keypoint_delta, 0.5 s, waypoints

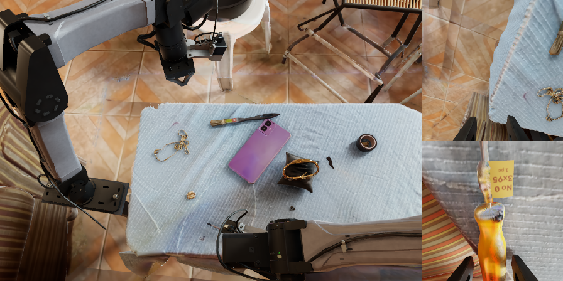R 79 703 8, 1 100 -1, 44 0 90, 42. L -122 613 411, -1 100 -1, 27 -1 -96, 33. Camera 718, -7 93 36, 100 8 0

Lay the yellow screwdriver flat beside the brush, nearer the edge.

R500500500512501525488500475 L499496499503501498501501507
